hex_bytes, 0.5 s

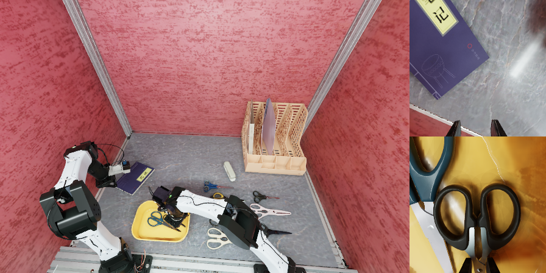R -127 846 269, -10 99 -1, 53 7 85, 13. L -427 733 400, 16 99 6, 45 -1 -89, 29. Camera 862, 0 72 69, 100 0 0

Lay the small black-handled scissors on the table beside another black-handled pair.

83E78953F800800800FFF800800800800800800ADA
